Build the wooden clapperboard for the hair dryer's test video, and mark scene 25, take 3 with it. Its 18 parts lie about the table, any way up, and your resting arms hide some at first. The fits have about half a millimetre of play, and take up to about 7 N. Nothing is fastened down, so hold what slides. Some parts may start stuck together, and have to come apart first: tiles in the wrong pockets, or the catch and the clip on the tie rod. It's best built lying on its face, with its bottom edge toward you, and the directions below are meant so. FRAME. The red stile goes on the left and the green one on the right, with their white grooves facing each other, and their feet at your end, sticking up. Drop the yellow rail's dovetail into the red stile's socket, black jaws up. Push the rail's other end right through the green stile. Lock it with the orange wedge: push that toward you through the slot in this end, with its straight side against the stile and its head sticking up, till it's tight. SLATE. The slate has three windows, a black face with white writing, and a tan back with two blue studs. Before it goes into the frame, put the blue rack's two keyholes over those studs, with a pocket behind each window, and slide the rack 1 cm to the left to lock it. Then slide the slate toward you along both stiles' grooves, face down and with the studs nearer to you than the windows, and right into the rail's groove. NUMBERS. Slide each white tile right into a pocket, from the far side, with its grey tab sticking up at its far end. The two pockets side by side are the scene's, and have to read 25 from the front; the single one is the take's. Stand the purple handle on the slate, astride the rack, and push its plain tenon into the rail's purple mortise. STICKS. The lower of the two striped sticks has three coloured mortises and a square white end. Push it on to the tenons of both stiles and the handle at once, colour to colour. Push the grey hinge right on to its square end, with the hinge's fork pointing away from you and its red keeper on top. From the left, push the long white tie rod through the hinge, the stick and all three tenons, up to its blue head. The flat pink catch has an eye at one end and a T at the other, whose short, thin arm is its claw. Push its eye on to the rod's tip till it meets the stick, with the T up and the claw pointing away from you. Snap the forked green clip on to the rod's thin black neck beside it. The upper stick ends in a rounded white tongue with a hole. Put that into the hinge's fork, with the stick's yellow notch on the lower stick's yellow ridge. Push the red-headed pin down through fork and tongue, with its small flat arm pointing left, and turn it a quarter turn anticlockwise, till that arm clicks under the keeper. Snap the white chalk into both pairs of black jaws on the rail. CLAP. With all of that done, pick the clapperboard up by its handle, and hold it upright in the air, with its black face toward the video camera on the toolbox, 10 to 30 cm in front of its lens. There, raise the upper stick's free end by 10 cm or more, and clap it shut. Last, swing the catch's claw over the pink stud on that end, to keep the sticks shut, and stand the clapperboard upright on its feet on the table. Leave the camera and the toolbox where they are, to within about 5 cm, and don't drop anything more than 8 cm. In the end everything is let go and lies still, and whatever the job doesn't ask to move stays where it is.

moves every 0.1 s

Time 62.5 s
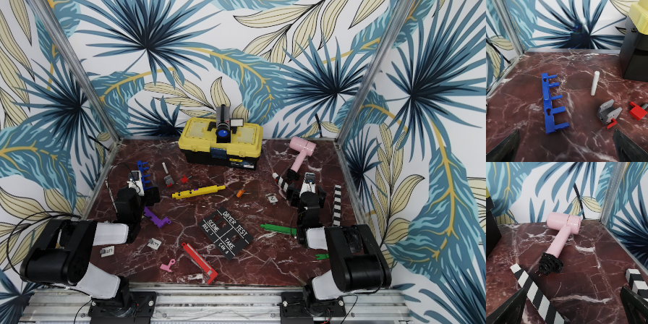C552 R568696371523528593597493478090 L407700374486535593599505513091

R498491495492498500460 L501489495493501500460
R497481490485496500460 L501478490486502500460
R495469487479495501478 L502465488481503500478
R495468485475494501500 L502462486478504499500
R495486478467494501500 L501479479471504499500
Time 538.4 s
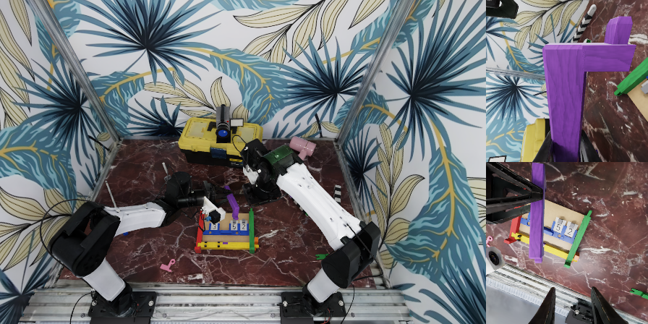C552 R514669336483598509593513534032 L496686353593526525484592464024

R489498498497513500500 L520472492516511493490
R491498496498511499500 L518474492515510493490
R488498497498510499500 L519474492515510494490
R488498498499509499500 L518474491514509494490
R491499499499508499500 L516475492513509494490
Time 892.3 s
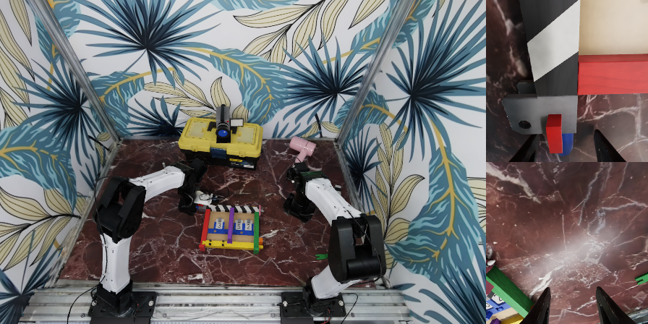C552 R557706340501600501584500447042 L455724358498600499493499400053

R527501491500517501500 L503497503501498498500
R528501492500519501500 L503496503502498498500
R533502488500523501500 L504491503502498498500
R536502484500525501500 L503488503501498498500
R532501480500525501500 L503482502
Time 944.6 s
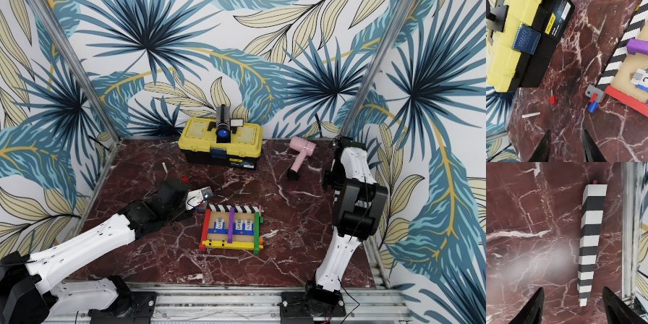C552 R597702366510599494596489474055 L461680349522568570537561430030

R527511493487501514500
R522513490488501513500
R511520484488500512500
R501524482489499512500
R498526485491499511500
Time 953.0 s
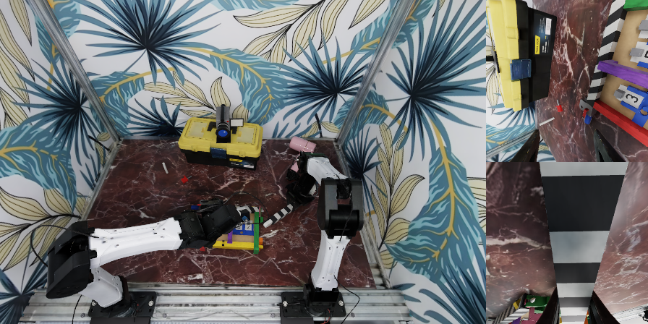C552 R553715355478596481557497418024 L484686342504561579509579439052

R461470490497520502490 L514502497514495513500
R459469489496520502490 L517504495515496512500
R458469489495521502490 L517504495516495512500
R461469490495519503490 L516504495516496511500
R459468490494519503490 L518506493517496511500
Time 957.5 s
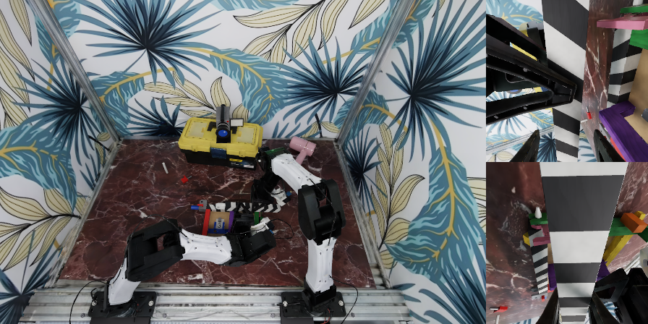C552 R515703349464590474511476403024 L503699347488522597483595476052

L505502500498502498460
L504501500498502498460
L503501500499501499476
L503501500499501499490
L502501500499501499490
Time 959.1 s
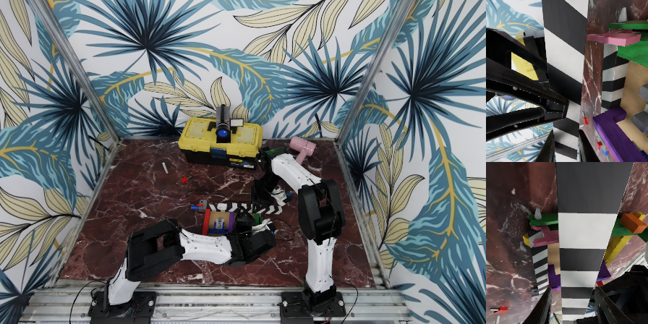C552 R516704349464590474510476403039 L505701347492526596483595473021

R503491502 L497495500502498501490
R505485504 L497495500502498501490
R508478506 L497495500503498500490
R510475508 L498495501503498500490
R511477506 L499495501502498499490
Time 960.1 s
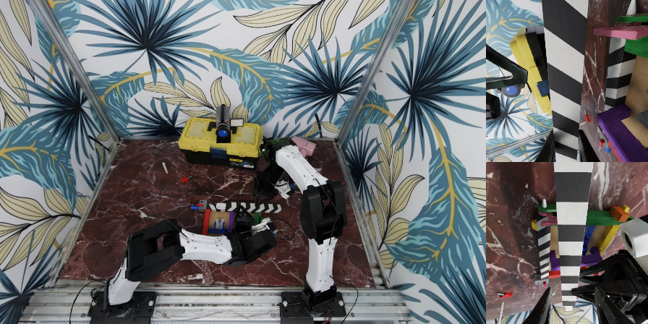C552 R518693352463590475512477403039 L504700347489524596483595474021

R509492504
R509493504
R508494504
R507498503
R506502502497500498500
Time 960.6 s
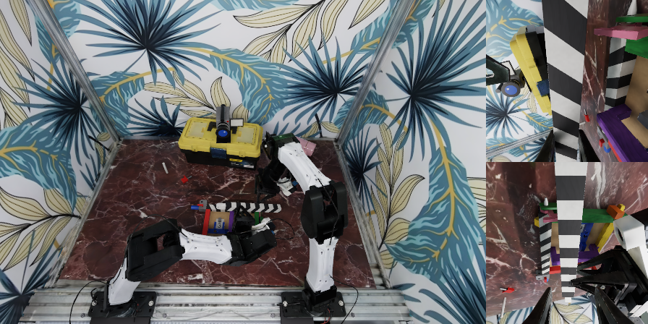C552 R519690352463590475512478403039 L504700347489525596484595474022

R505503503498500498500
R505503504
R505503504
R505503503
R504502502
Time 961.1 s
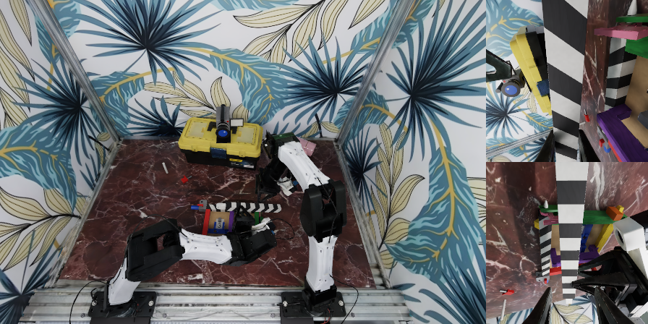C552 R520690353464589474511476404039 L504700347489525596484595474022

R502501501
hold
hold
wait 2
R506498499505495501500
R512495497510489503500
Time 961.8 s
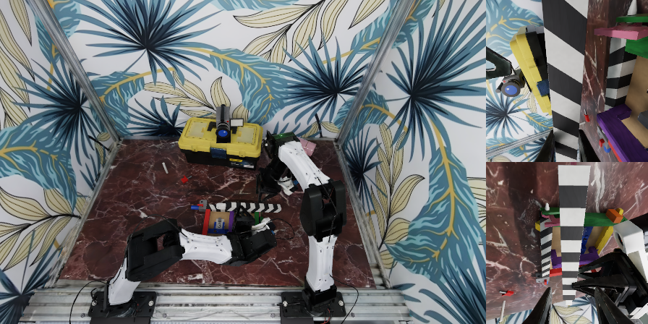C552 R521691353465590473513477404039 L504700347489525596484595474022

R517492496514484504500
R520487496518481505500
R519482498522479506500
R518483498522478506500
R517485498522477504500
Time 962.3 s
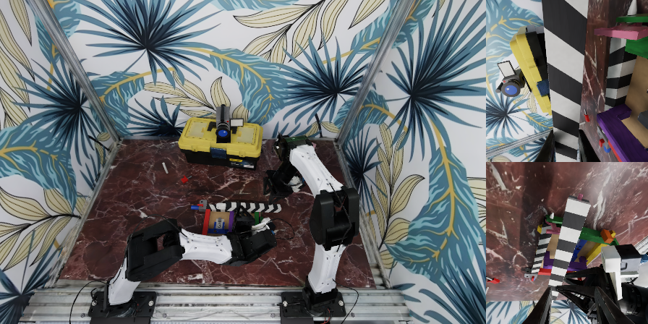C552 R529688350465592481534493406039 L504700347489525596484595474022

R517486499522477504500
R517487498522477503500
R517486499523477502500
R516486499522477501500 L497488506493502502490
R515487499522477501500 L493475512486504505490
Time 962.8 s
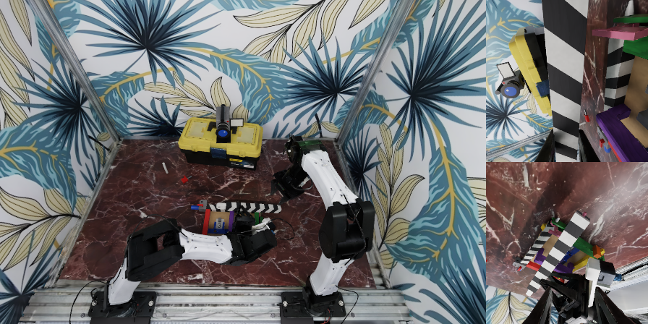C552 R535684348466594491557513419039 L504700348490527596481594471022

R511490501518483501500 L492474512487504504490
R512490500518482500500 L488466514483504503490
R512489500519481499500 L487468513480506505490
R514488499521479498500 L486476513475506507490
R515486498522478498500 L482482513472506507490
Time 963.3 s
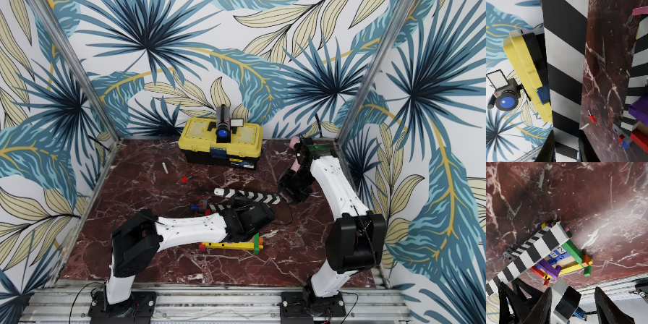C552 R541682346467595499573525437039 L502689356491546588478586453022

R515486499522477497500 L481492511470505507490
R515487500522477496500 L480499508469505507490
R515488500521476495500 L481506506468504505490
R515488500521476495500 L482515504467503505490
R510490502517482497500 L482527503466503505490
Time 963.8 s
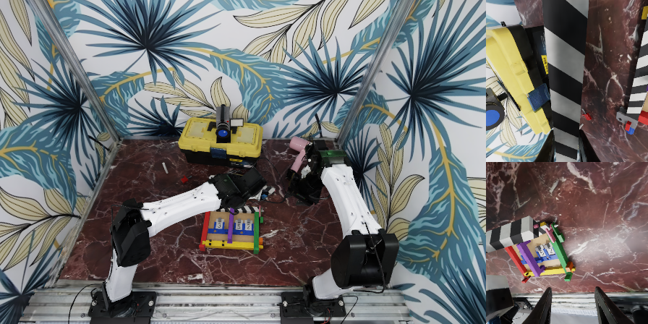C552 R547678344471595509588531463039 L497683365492571570479568429022

R504493503513488498500 L481534501465502505490
R500495504509493499500 L481535499465501503490
R499496504507496500500 L483533499466500500490
R499496504507498501500 L484535498467499498490
R498496504507499501500 L484538497467498497490
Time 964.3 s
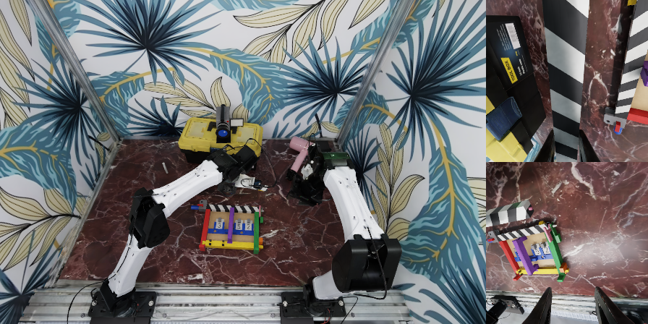C552 R549678344471595511591531471039 L491693373491590542484540410022

R498496504506499501500 L485544495467498496490
R498495504504500501500 L485548494468497495490
R499498503 L489537489474499496490
L492534487477499496490
L495528486481500495490
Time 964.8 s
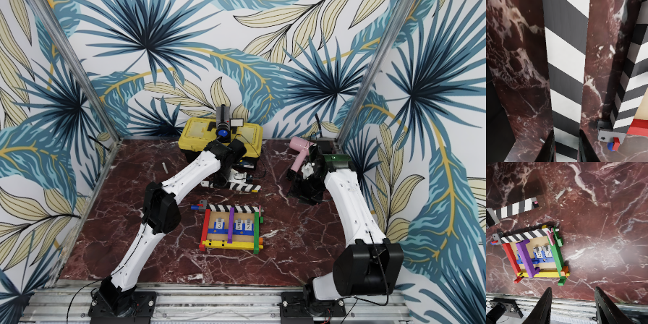C552 R549677345471595516591532473039 L485707377494598517493516402022

L497527488483500495490
L498527488484500495490
L496525490485500496490
L496520488488500497490
L498515486490501498490
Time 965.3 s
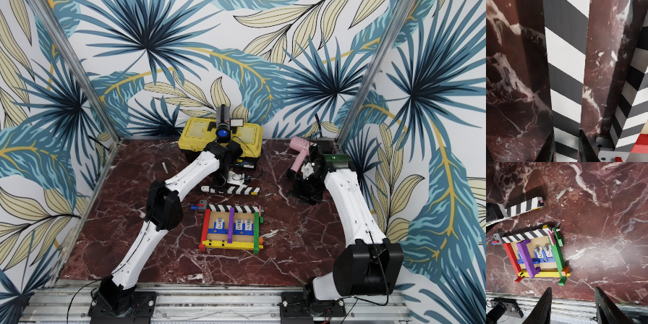C552 R548677345471594516591533473039 L485715377498600506496506400022

L500513483492502498490
L501512484493502498490
L501509485494502498490
L503500488497502496490
L501498488497502498490
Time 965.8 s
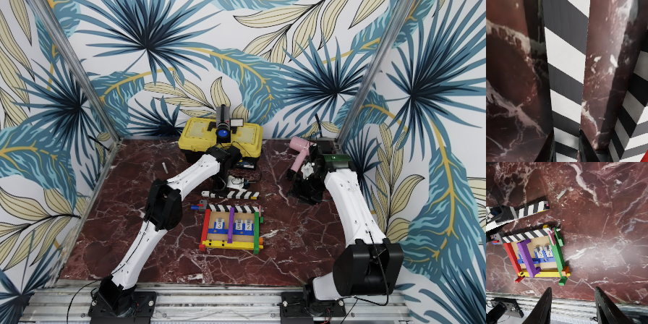C552 R548677345471594516591533473039 L485721375498600503496502400022

L499496489497502499490
L498496489496501499490
L498496489496501499490
L497496489496502499490
L498496488496502500490
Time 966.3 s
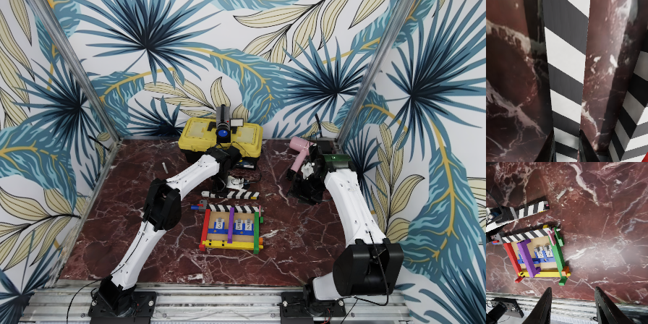C552 R548677345471594516591533473039 L484721375499600503496503400022

L499496490496501499490
L499496492496501499490
L499496493497501499490
L500496495
L501496498
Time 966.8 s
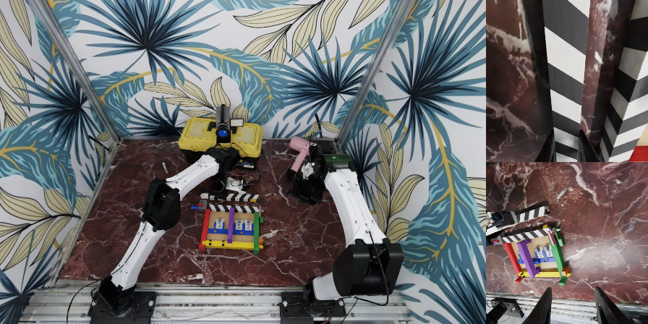C552 R548677345471594516591533473039 L484721372499600499495499400022

L501496501
L501496502
L501496503
L501497503
L501498502
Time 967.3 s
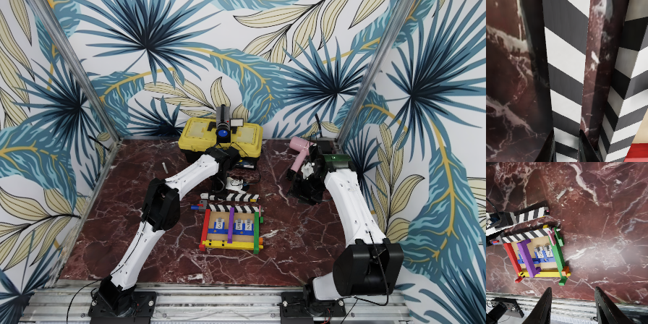C552 R548677345471594516591533473039 L484720372499600499495499400022

L501499502
L501499502
L500499502
L501499502
L500499502
L500499502
L500499502
L501500502
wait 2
L500501499
L500502496500500501490
L500504492
L500506488498500502490
L500507489498500502490
L500507493
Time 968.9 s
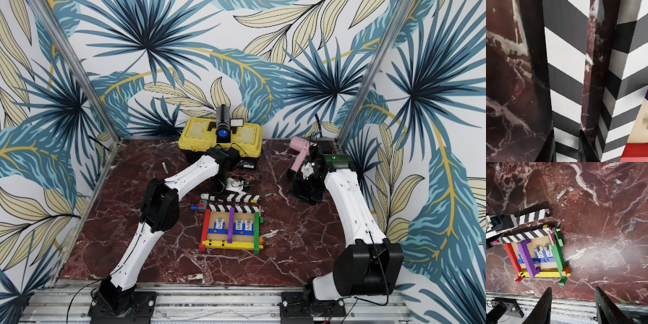C552 R548677345471594516591533473039 L484720370499600500494500400022

L498506494
L498505496
L498505495
L498505495
L498504496
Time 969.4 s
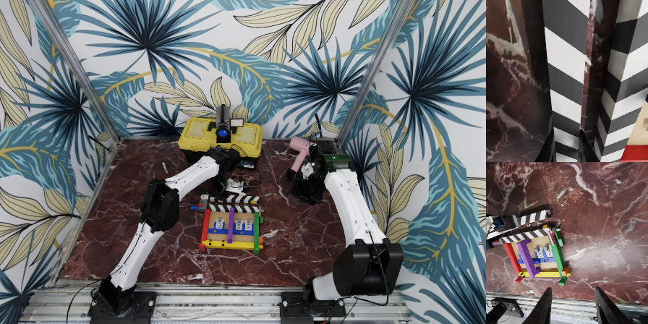C552 R548677345471594516591533473039 L484721370499600499494499400022

L499502497
L500501498
hold
hold
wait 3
L500500498
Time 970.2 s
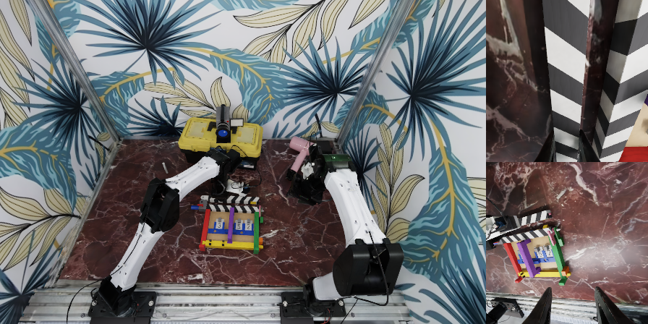C552 R548677345471594516591533473039 L484721369498600499495499400022

L500500496
L500500494
L500500494
L501501494
L501501494
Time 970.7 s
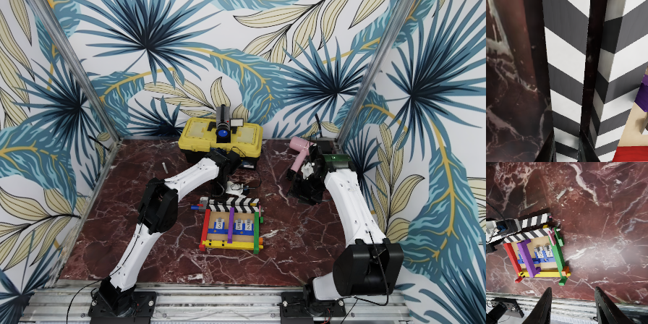C552 R548677345471594516591533473039 L484721367498600499495499400022

L501500496
L501500498
hold
hold
hold
hold
L500501499499500500490
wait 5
L500501500
hold
hold
L500500500500500500514
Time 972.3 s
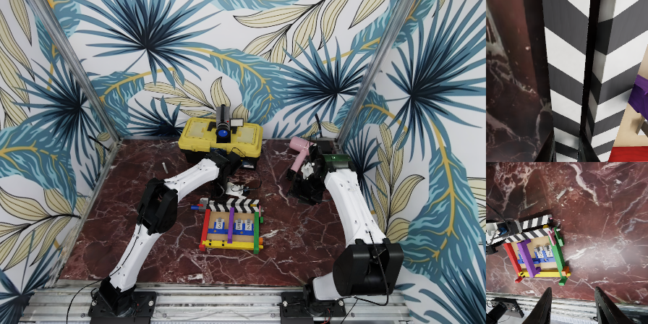C552 R548677345471594516591533473040 L484721366498600499495499400023

L500500500500500500510
L500499501500500500506
L500497501
L501491501
L500487501
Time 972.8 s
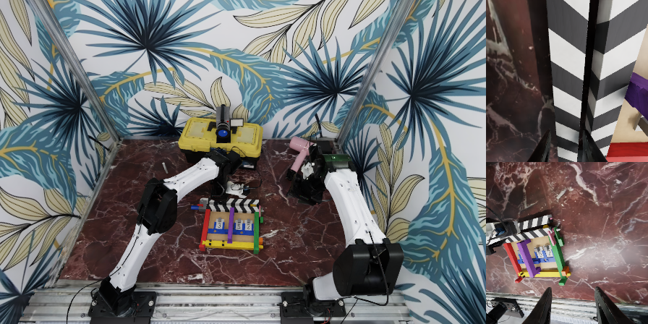C552 R548677345471594516591533473040 L484719367499600499495499400030

L500479500
L499474499
L501484492
L502496487
L503507483498500502500
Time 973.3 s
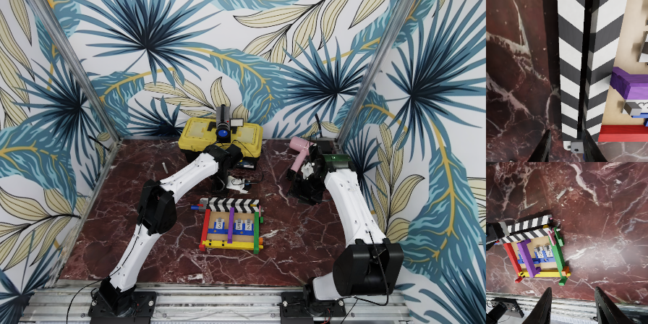C552 R548677345471594516591533473040 L486711366499600500495500400030

L504507484
L505503489
L506500494503499498500
L506501495503499497500
L506502495502499498500
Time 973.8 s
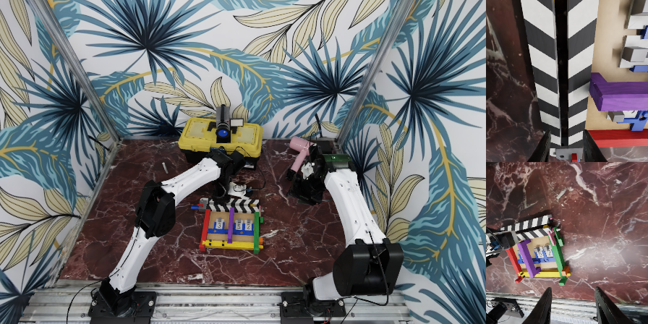C552 R548677345471594516591533473040 L487713361498600498494498400030

L506501498502499498500
L505501500
L503502500
L501502500
hold
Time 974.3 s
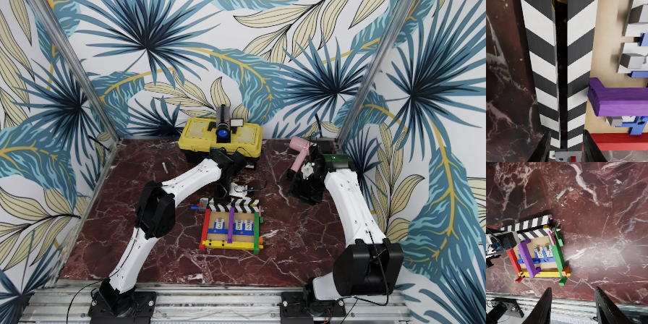C552 R548677345471594516591533473040 L488713361499600499495499400030

hold
hold
hold
hold
hold
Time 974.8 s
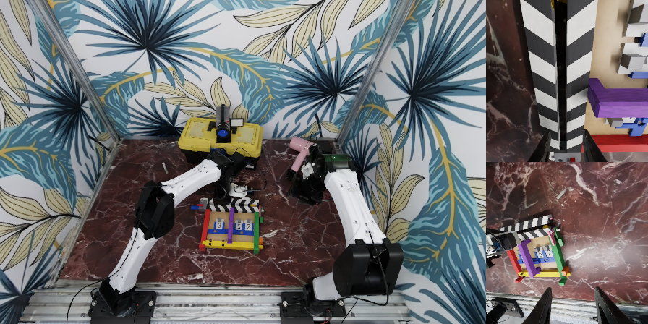C552 R548677345471594516591533473040 L488713361500600500495500400030

hold
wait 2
L500506500
L500512500
L500512500
L501512501
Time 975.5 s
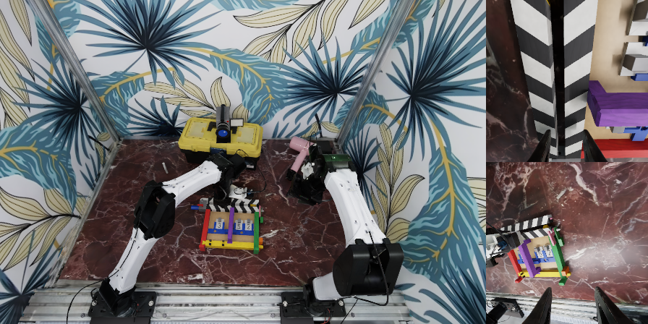C552 R548677345471594516591533473040 L487716360499600499495499400030

L502511502
L502512502
L501513501
L501513501
L501514501
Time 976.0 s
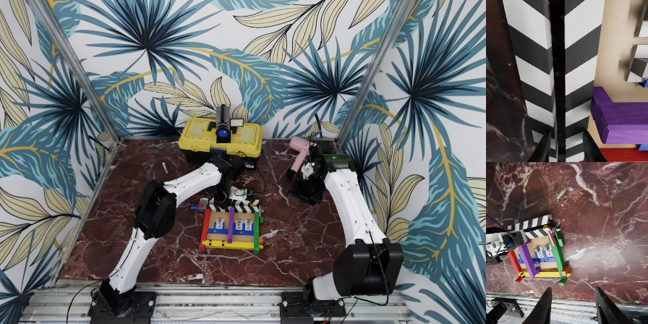C552 R548677345471594516591533473040 L488719360500600500495500400030

L501513501
L500511501
L500510501
L500510501
L500511501
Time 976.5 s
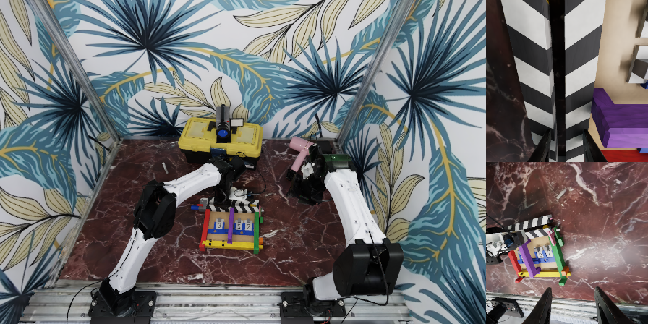C552 R548677345471594516591533473040 L488719360500600500495500400030

L500511501
L501510501
L500510501
L500510501
L500510501
L501509501
L500510501
L500510501
L501509501
L501509501
L501509501
L500509501500500500508
L500509501500500500508
L500510500499500500505
L500510498
L500510498
L500510498
L501510498
L500510498
L500510498
L500510498
L500510498
L500510498
L500510498
L500510498
L500510498
L500510498
L500510498
L500510498
L500510497
L500510498
L500510498
